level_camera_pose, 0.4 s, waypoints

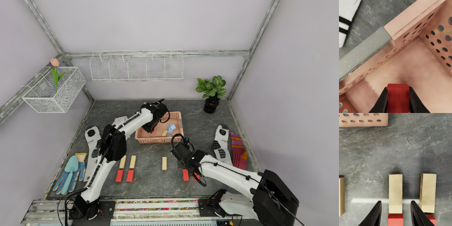R 85 734 267, -2 91 42, 100 1 1, 43. L -148 742 487, -35 90 26, 58 -1 81, 29. Camera 790, 0 77 64, 100 0 0
R521683317498591542600501501043 L463685372465590526558499581029

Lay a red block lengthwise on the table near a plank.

R527669316494591542599502510050 L468662363473589537568490573000
